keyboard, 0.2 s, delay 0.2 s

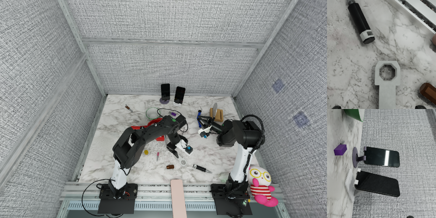R 267 769 523, -81 -2 58, 1 -100 -2, 26. L 124 778 289, 42 82 -39, -73 5 -69, 67. Camera 882, 2 79 62, 100 -2 0

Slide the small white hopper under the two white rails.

-
